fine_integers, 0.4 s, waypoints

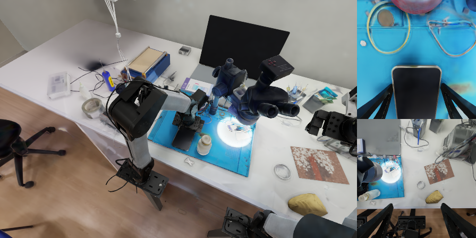R 272 -275 314, 45 0 -89, -2 -100 -1, 95. L 304 148 27, 24 1 -97, 6 -100 0, 94. Camera -127 16 719, 53 23 -81, 42 -91 1
27245,-27540,31356,-30501,325,-7213,9460,30420,14841,2735,-31141,-937,-3766,9357

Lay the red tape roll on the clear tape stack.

27244,-27542,31357,-30501,328,-7214,9460,30121,14886,2922,-31123,-816,-3562,9460
